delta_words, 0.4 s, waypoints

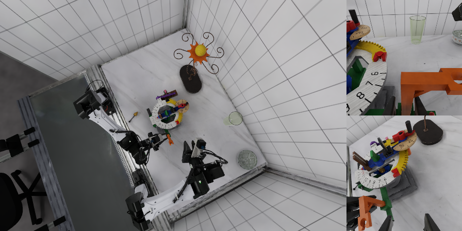R 77 742 -11, -20 56 81, 95 32 1, 38. L -43 818 28, 89 26 39, 40 1 -92, 23. Camera 976, 0 98 17, 100 0 0

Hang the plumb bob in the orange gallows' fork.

R right 0 tipaway 0 close 1 L left 10 up 9 near 3 close 2
